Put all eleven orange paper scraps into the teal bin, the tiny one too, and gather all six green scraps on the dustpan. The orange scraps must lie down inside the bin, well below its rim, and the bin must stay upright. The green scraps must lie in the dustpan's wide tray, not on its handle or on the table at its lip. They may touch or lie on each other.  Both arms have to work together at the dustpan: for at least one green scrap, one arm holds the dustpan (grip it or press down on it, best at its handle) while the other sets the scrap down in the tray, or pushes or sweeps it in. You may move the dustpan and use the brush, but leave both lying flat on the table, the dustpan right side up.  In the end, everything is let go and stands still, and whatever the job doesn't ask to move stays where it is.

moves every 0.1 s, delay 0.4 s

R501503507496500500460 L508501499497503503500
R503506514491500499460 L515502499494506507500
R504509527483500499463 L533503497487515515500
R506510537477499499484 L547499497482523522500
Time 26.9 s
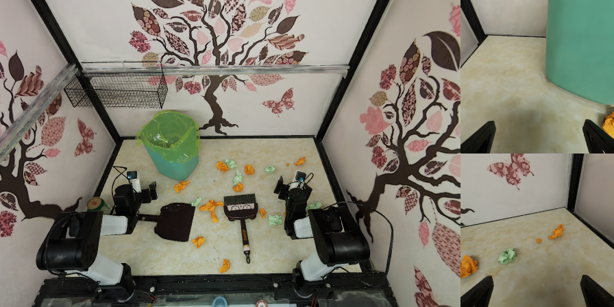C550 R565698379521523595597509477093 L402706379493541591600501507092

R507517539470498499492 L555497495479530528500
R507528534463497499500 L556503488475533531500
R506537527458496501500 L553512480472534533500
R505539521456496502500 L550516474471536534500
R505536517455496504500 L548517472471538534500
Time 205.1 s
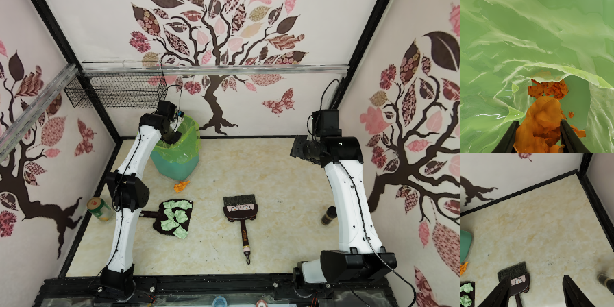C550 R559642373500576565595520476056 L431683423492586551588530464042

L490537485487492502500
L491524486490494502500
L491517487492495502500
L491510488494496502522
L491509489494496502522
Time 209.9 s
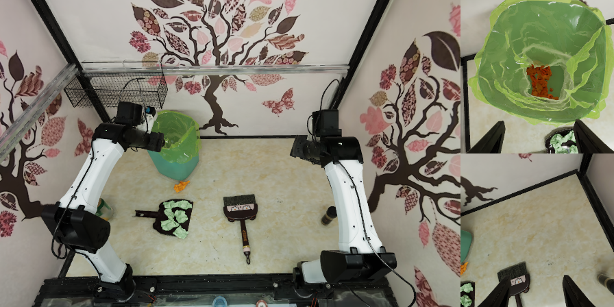C550 R559642373500576565595520476056 L424654392508576564597508478072

L521559506514513493500
L522558515517515495500
L524551523522517496500
L526551528524518497500
L525544528523517498500
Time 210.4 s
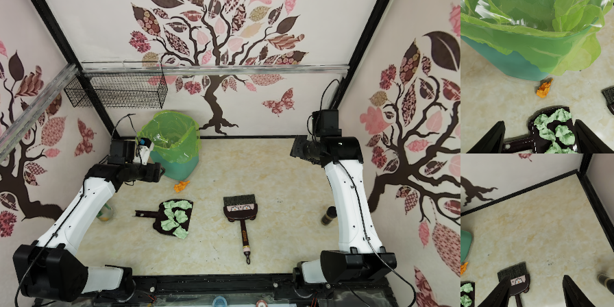C550 R559642373500576565595520476056 L425676373521576561597494475072

L523532527524515499500
L521509525524513498500
L519496522522511498500
L516484518519509497500
L514482513515507497500
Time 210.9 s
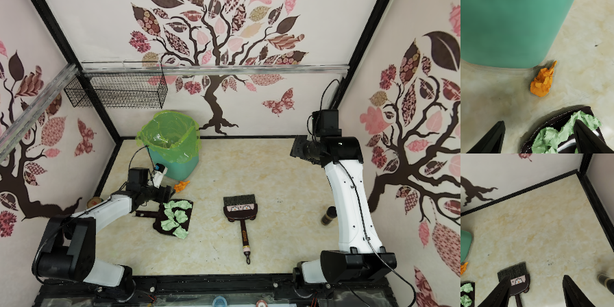C550 R559642373500576565595520476056 L429710374530574561592494462072

L512484506511506497500
L511487503508505498500
L510490500506505498500
L510491500506505498500
L508492500505504498500
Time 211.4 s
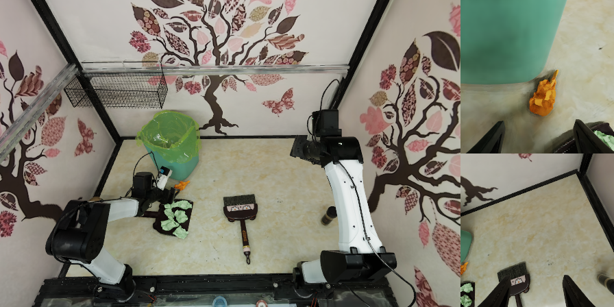C550 R559642373500576565595520476056 L431714380534565568589500455072

L506491501505503498500
L504492502504502499500
L502493502
L500495501
L499497501
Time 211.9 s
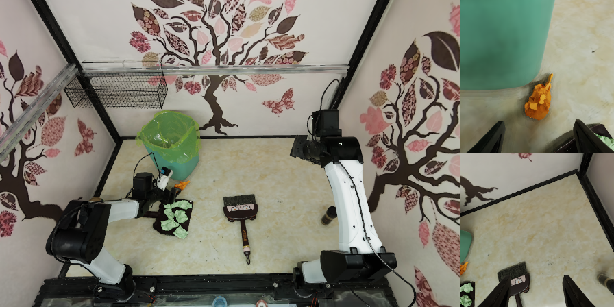C550 R559642373500576565595520476056 L433713380537562569588500452072

L499497500
hold
hold
hold
L499502499
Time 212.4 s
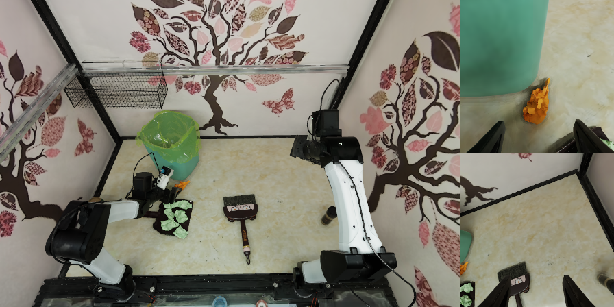C550 R559642373500576565595520476056 L434712380539560570587501451072

L499502499
L499502500
L499502499
L499502499
L499502499
L501505503499505501490
L503508507498511501490
L510521515498515501495
L513532522499516500500
L516535520499512499500
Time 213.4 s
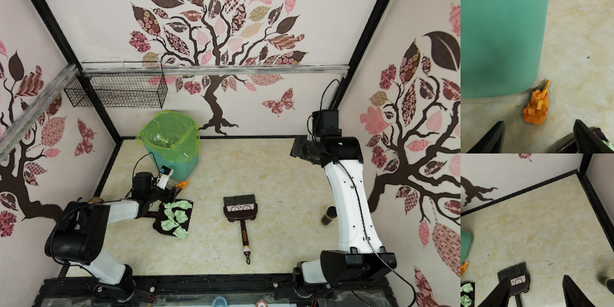C550 R559642373500576565595520476056 L434711380539559571587501450070

L515529518502508499500
L512513517505505499500
L509503518506503498500
L508500513504502498500
L506500510503502499500
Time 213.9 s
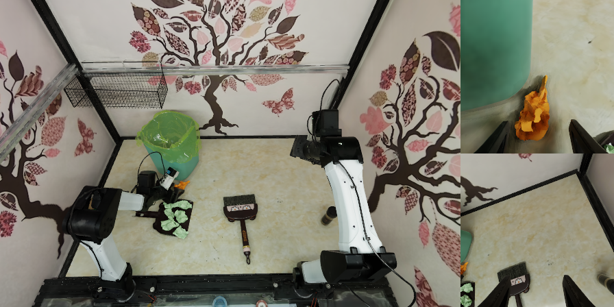C550 R559642373500576565595520476056 L437723384548563561579499439063

L506500507502502499488
L505500507502502499488
L505500506501501499493
L505501506
L504501505
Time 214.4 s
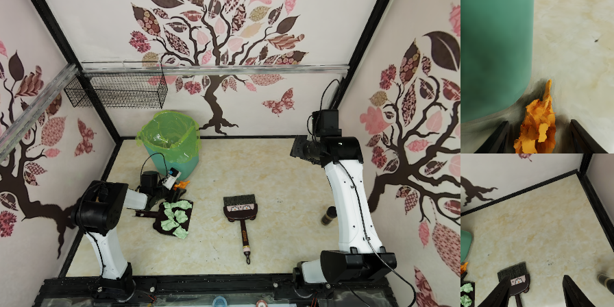C550 R559642373500576565595520476056 L438725387549561562578501438060

L502501503
L501500501500500499460
L500500500500500499460
L500500500500500500468
L500500500500500500479
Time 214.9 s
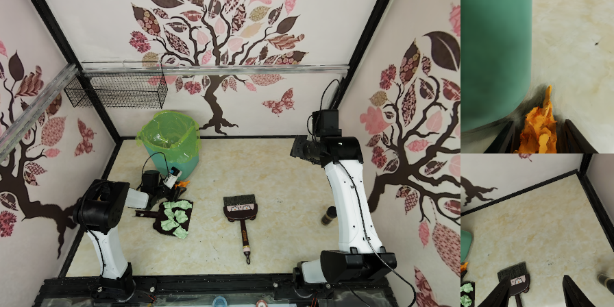C550 R559642373500576565595520476056 L439725388550560562578501437051

L499500500500500500479
L499501500500500500479
L497494497
L495488494
L491476488
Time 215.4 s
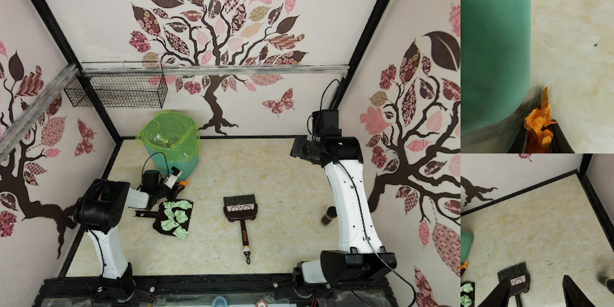C550 R559642373500576565595520476056 L439725389550560562577501437022

L487464482
L485461479
L486468478
L491488479496501501490
L494502481494501501490
L496509484494501501490
L497507487495500501490
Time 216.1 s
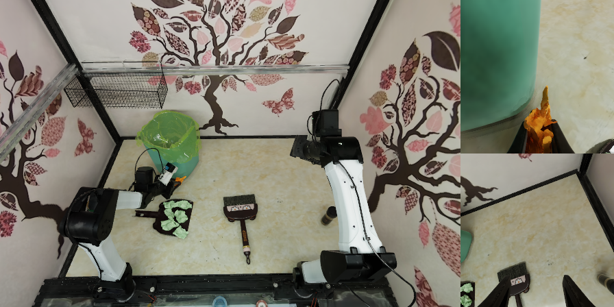C550 R559642373500576565595520476056 L437713387551556565578503437022

L497504489496500501490
L497503490497500501490
L497501492
L498499496
L499498499
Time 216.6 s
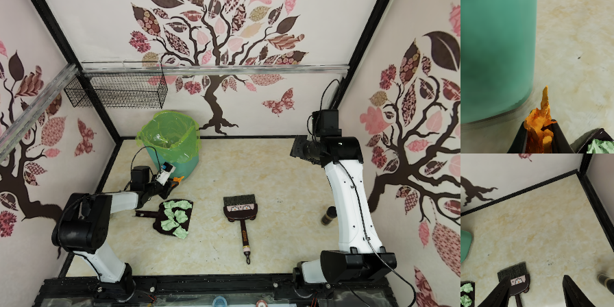C550 R559642373500576565595520476056 L436711384551558563577501436022

hold
hold
hold
hold
L502493496499501499504
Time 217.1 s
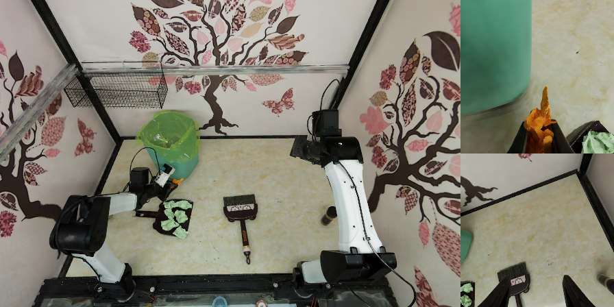C550 R559642373500576565595520476056 L435712382551560562577501436022

L505486492499502497500
L512466483497505494500
L517450475495508491500
L523434470493511489500
L526423470493512488500
L527419472493512488500
L525422472491511489500
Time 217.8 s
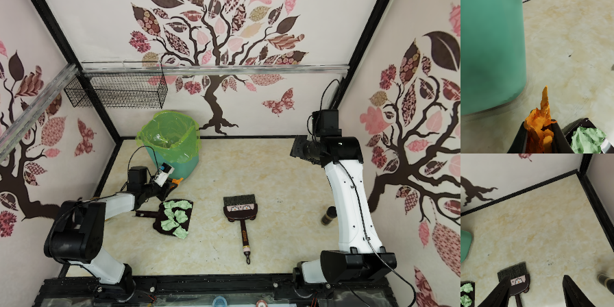C550 R559642373500576565595520476056 L436706379554559560575499434022

L523424480492508492500
L519423489494505494500
L511428509497499499500
L503433525499494503500
L494455549499486509500
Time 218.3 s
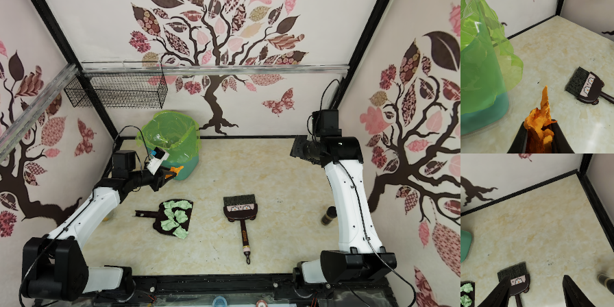C550 R559642373500576565595520476056 L443671372568550554566492425022

L485476565497478514500
L477503574493473518500
L472517578491470521500
L469536573489469523500
L467548567487469525500
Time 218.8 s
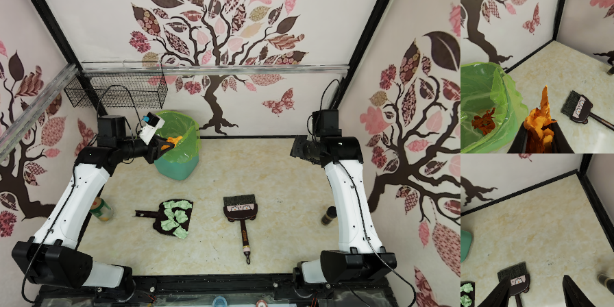C550 R559642373500576565595520476056 L446638381566545560568499426022

L468563555484471526500
L468568547483473527500
L469571534483477526500
L471571525484480525500
L475567514485484520500
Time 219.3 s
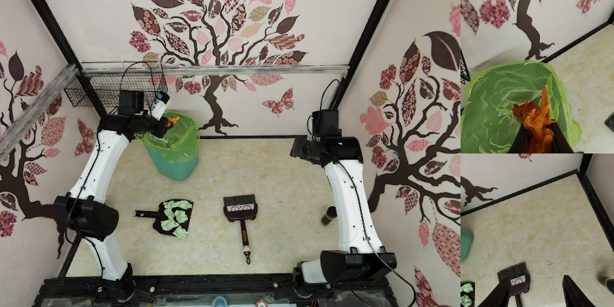C550 R559642373500576565595520476056 L439644409532563570585514449022

L479562510486487516500
L484558504486489511500
L488557502486489507500
L490560496485489505500
L491561493484489504500
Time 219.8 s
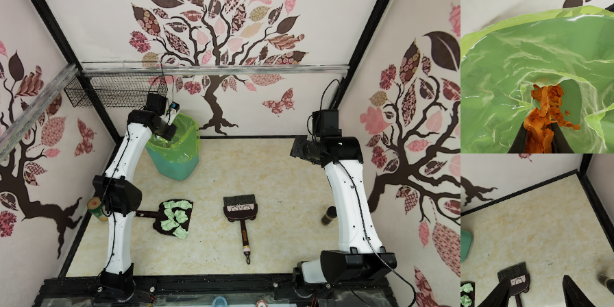C550 R559642373500576565595520476056 L430669421499581559588529462022

L493562491484489503500
L493565490483489503500
L495555490486491502500
L496543491489492502500
L497526494493494502500
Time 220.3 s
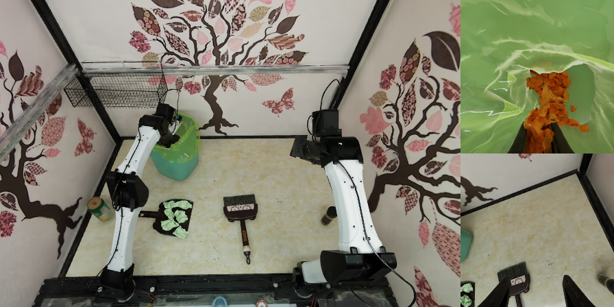C550 R559642373500576565595520476056 L428688421490589544590527465022

L498519496495495502500
L498518496495496502522
L498517496496497503522
L498515497496497503514
L498515497497497503500
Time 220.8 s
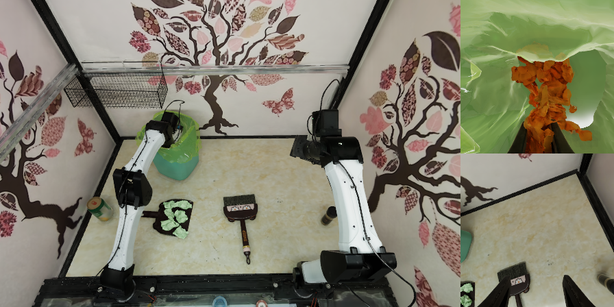C550 R559642373500576565595520476056 L427701419488594533592523467022

L497513498497497503500
L496510497498498502500
L497506499
L498502499
L500497502
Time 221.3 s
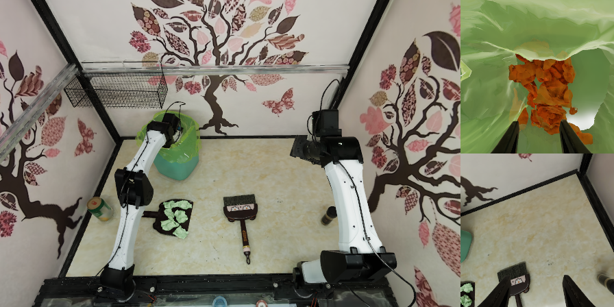C550 R559642373500576565595520476056 L427703418487594531592523469042

L500497502
L501497502
L501497501
L501497501
L500497500
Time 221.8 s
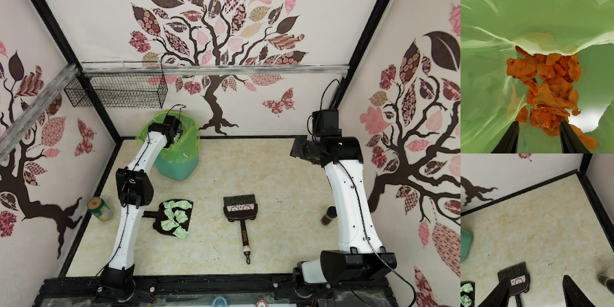C550 R559642373500576565595520476056 L426706417485595528592524470042

L500496500
L500496500
L501496500
L501494500
L501493501
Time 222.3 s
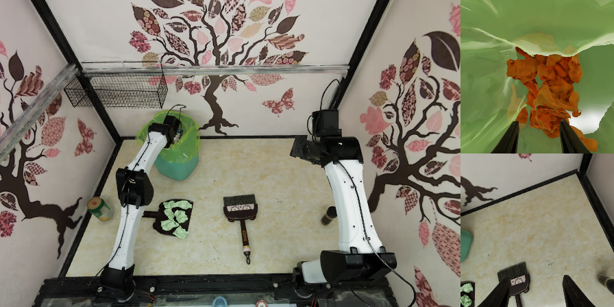C550 R559642373500576565595520476056 L426706418485595528592524470042

L500493501
L500486502503501500500
L501478504505502501500
L502462507509504501500
L502447509513506502500
L503437509515507502500
L504434510517508502500
L506436510517508501500
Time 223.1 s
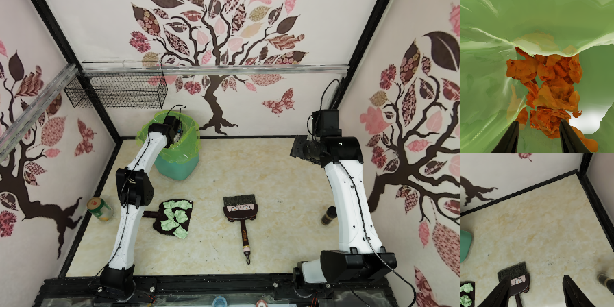C550 R559642373500576565595520476056 L426705418485594529592524470042

L506441507516508501500
L507442505516508500500
L507441503516508499500
L507438496516504494500
L507437490516501490500
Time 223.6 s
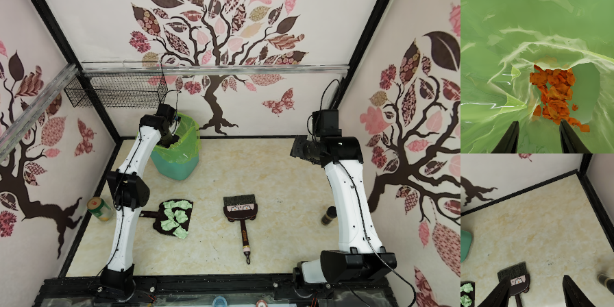C550 R559642373500576565595520476056 L426684421487588546590530469042

L509443474512496484534
L511446462510491478534
L514458448506488476518
L518467441503486475500
L521487437499488478500
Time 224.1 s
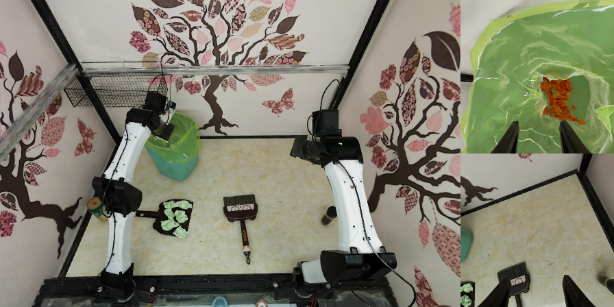C550 R559642373500576565595520476056 L427662417492579561590532471050

L521503437495489482500
L520529439489491487500
L519546443486493492500
L519562446483496496500
L518568450482498498500
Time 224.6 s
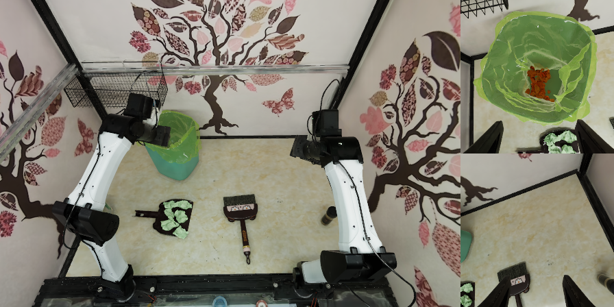C550 R559642373500576565595520476056 L430647392501577564598511486076

L517568454484500499500
L517568457485501499500
L518568456485502499500
L520568457485503499500
L520569456486504499500
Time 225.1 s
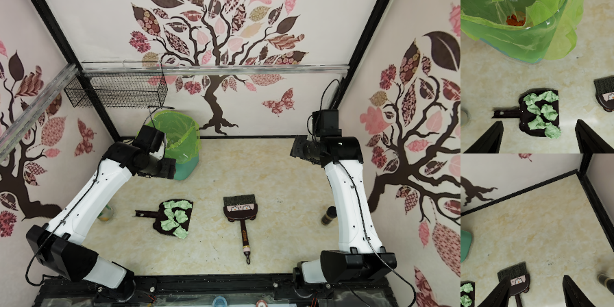C550 R559642373500576565595520476056 L437666365503589545599503488076

L520569456486504499500
L517560461488503499500
L516551467489503498500
L513536478492501498500
L510528484494501498500
